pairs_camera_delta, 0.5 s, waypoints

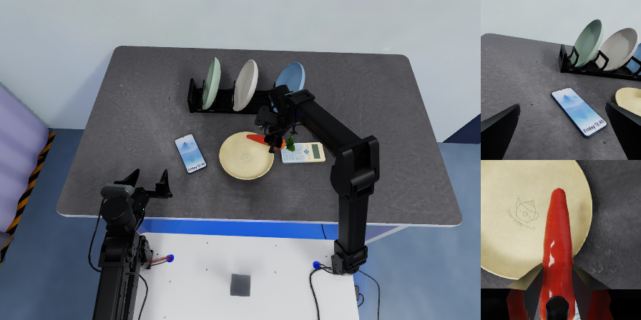R 104 -68 937, -26 38 89, 33 -83 45, 28. L -269 39 811, 18 -76 62, 97 3 -25, 92. Camera 882, 1 -46 -89

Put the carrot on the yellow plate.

R: position x=-59 y=+26 z=-1 rotation rx=+0.9 ry=+0.2 rz=+0.6 grip=-17
